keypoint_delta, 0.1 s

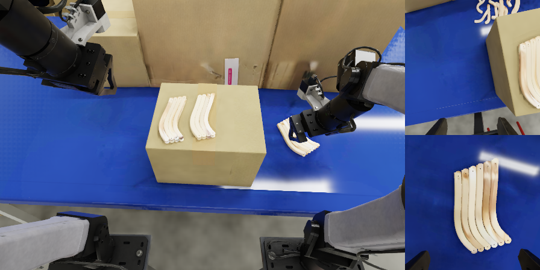R 280 481 365, -7 95 30, 97 0 25, 92. L -192 271 313, 10 90 41, 97 1 -25, 52. Camera 556, -1 80 59, 100 1 0

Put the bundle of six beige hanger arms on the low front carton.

R501505501497498503496499507 L501501494508498497501499503
